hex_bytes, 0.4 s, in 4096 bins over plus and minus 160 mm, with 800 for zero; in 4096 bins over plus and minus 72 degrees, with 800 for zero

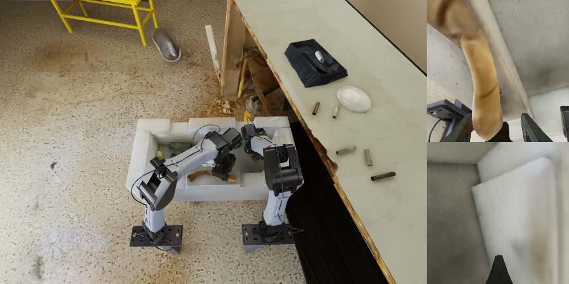R 272 959 509, 62 76 21, 79 -60 -15, 0. L 61 881 377, 24 97 -8, 39 -2 92, 56. Camera 1181, 0 86 52, 100 0 0

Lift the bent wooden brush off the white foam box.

8038007F98028057F5FFF8038018018038067FC665
